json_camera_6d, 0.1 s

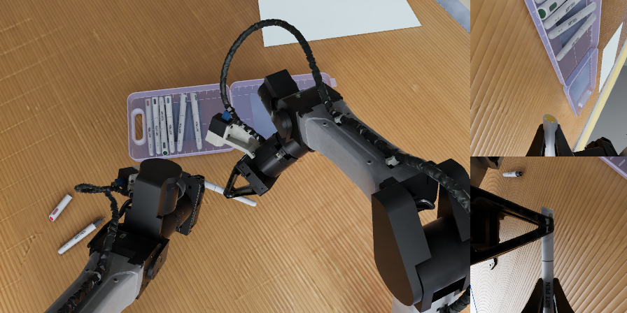R -7 60 759, -65 56 52, 36 -37 86, 11. L -66 47 770, 32 -33 89, 24 -88 -41, 12. Camera 798, 0 -39 -92
{"right": {"position": [-0.007, 0.060, 0.759], "rotation": [-0.668, -0.744, -0.033, 0.365, -0.366, 0.856], "gripper": 0.011}, "left": {"position": [-0.066, 0.047, 0.770], "rotation": [-0.915, -0.349, 0.201, 0.244, -0.877, -0.413], "gripper": 0.012}}

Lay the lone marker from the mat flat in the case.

{"right": {"position": [-0.033, 0.054, 0.764], "rotation": [-0.671, -0.739, -0.050, 0.343, -0.369, 0.864], "gripper": 0.000}, "left": {"position": [-0.044, 0.063, 0.766], "rotation": [-0.897, -0.396, 0.199, 0.287, -0.861, -0.421], "gripper": 0.000}}
